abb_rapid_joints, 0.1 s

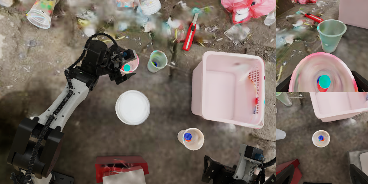R joints -12 76 97 -84 -7 -10, 275 -267 298, 47 2 -88, 1 -100 -2, 94. L joints -4 119 80 0 39 28, 527 91 103, 56 -67 -49, -77 -64 -2, 93. Camera 279 99 856, 20 -11 -98, 32 -93 17
T_ROB_R: MoveAbsJ [-12.0,76.4,97.4,-83.5,-6.8,-10.4], vmax, fine, tool0;
T_ROB_R: g_MoveTo 94.0;
T_ROB_L: MoveAbsJ [-3.8,119.2,79.6,0.4,38.7,28.5], vmax, fine, tool0;
T_ROB_L: g_MoveTo 92.9;

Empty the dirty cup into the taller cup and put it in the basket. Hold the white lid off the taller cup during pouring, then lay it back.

T_ROB_L: MoveAbsJ [-1.1,114.4,75.8,-5.5,43.0,30.6], vmax, fine, tool0;
T_ROB_L: g_MoveTo 94.0;
